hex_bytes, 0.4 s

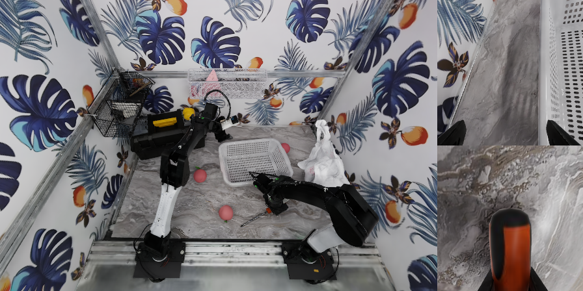R 268 857 331, 24 97 9, 44 -2 -90, 28. L 53 712 693, 65 66 38, 23 31 -92, 80. Camera 878, 0 77 64, 100 0 0

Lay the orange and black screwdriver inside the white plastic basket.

93983F3BF7FA7FE7A4C4280080080080080080026C
